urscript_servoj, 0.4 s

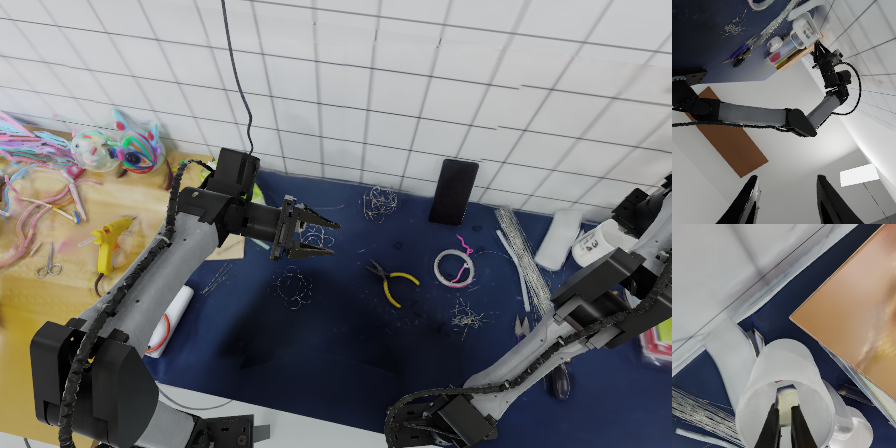R joints -53 138 138 -73 0 0, 321 -654 131, 17 -24 -96, -80 -60 0, 10. L joints -20 98 79 -45 75 -80, 287 -43 256, -22 -95 -23, 75 -31 58, 42. Camera 24 -33 819, 46 -4 -89, -8 -100 0
servoj([-0.9216, 2.4129, 2.4166, -1.2799, 0.0033, 0.0071]) # right
rq_move(229) # right
servoj([-0.3425, 1.7187, 1.3865, -0.7856, 1.3146, -1.4007]) # left
rq_move(140) # left

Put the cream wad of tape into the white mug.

servoj([-0.9230, 2.4575, 2.4302, -1.2968, 0.0012, 0.0061]) # right
rq_move(242) # right
rq_move(141) # left
